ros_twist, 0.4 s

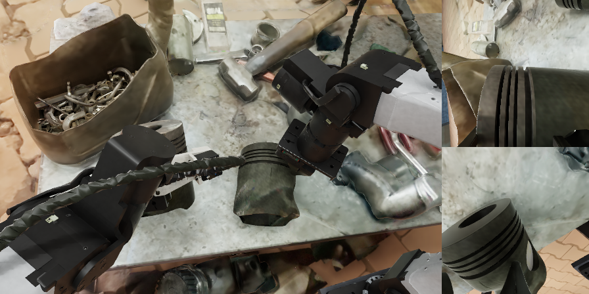R 243 -203 120, -1 -1 -100, -73 -68 1, 0. L 297 46 170, 70 -33 -63, -70 -11 -71, 60. Camera 62 63 634, 43 -24 -87, -26 -96 14

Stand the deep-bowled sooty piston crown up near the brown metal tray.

right_twist: {linear: {x: 0.000, y: 0.000, z: 0.002}, angular: {x: 0.01, y: -0.01, z: 0.00}}
right_gripper: {position: 0.000}
left_twist: {linear: {x: 0.005, y: -0.011, z: 0.008}, angular: {x: 0.00, y: -0.09, z: -0.06}}
left_gripper: {position: 0.020}
